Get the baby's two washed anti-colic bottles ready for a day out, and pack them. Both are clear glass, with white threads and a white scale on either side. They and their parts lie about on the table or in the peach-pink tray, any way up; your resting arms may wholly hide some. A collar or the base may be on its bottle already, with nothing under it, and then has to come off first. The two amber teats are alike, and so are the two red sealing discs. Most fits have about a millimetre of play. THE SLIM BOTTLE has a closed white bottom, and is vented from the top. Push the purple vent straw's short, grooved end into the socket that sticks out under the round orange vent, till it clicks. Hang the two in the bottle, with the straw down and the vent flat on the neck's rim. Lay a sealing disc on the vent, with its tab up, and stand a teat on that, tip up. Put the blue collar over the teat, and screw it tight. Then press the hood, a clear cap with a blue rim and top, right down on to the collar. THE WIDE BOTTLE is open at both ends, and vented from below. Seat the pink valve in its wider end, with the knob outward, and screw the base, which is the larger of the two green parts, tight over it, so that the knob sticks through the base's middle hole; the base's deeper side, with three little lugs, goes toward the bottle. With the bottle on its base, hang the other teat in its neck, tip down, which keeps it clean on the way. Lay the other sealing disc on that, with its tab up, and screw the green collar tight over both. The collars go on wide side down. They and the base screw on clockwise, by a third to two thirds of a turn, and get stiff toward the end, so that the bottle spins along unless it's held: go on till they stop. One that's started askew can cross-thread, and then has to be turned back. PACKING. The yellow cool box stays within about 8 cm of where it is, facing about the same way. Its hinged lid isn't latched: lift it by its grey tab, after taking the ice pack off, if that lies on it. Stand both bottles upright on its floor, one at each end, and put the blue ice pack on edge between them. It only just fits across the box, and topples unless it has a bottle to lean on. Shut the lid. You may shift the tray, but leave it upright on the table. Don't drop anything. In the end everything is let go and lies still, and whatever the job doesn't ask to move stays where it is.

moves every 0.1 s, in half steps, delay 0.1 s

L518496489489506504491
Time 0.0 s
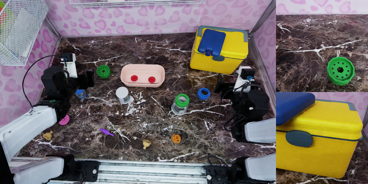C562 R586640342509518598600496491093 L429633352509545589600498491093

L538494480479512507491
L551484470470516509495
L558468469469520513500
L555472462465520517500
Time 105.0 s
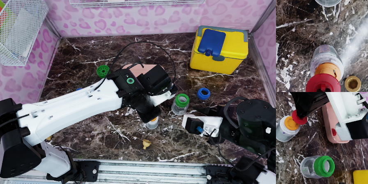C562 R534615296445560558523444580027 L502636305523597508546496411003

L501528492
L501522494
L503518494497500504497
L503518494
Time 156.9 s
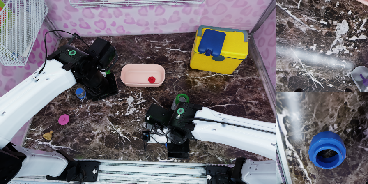C562 R524653281506600496506504600082 L463627319512598513596485524044

R495496505
R495496503
R498496502
hold
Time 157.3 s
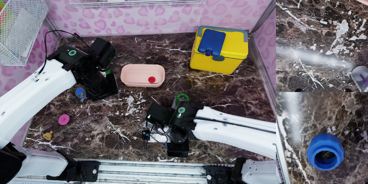C562 R523653282504600496505503600082 L463627319512598513596485524044

hold
hold
R498522502500494500500
R495540503500488500500
R498542502500488498500
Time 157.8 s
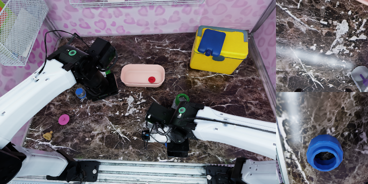C562 R523654282503600497503503600082 L463627319512598513596485524044

R495546503500490498500
R493544503500492498500
R495544503500494498500
R498540502
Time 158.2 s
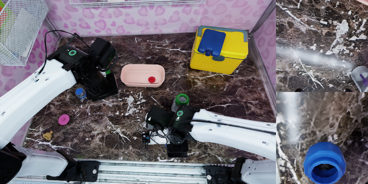C562 R522659282503600497499503600082 L463627319512598513596485524044

R498536502
R500532500
R500532500
R502526498
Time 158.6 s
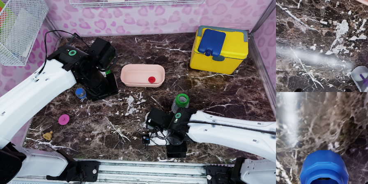C562 R522663283502600498498502600082 L463627319512598513596485524044

R502526498
R502528498
R504526499
R505522497497500493500
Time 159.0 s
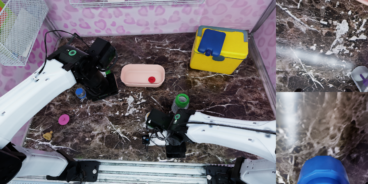C562 R522665283501600498498502600082 L463627319512598513596485524044

R505516497
R505512497
R505512497
R504510499
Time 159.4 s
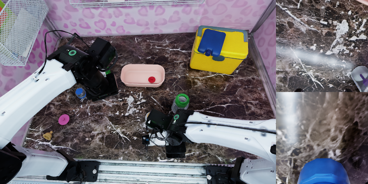C562 R522666283502600497498503600082 L463627319512598513596485524044

R504508499
R502504498
hold
R500500500502500500460
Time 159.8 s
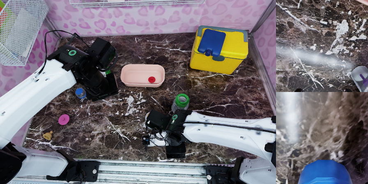C562 R522667282504600496498504600082 L463627319512598513596485524044

R500500502502500500460
R500500502500500500460
R502500502500500500460
R500500500500500500460
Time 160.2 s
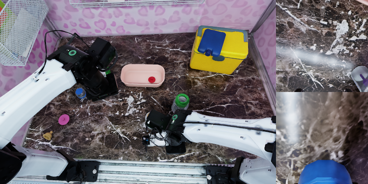C562 R522667282504600496498504600053 L463627319512598513596485524044

R500500500500500500460
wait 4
R498476502500496500490 L473500514500492500500
R495452503 L445500526500484500500
R495446505500494500490 L443500527500482500500
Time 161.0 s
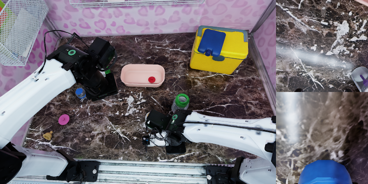C562 R522667283504600496497504600053 L462627321511598514595485527044

R492426509502488502490 L441500525500484500500
R494414509500482500490 L446500520500486500500
R496414510500480498490 L448500520500488500500
R496410514498476498490 L457500515500490500500
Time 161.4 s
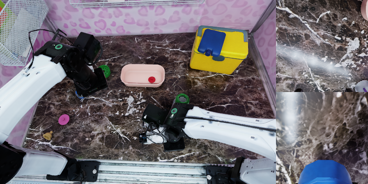C562 R519657285502600497492503600053 L451627326509598515592486537044

R500410512499474496490 L472500510500494500500
R500404514497470495490 L479500507
R505432505497476493490 L487500504
R507438505495474491490 L491500503
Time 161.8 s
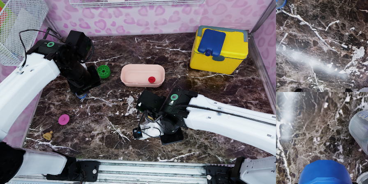C562 R514643289500600499480501598053 L446627327508598515590486542044

R507438505494472489490
R498424512495468491490
R489420518497462493490
R491430521495454491490
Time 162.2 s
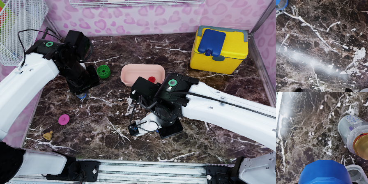C562 R511633292500600499468501595053 L446627328508598516590486541044

R490462523494450489490
R490490525494446489490
R491516521494448489490
R489522520495452493490
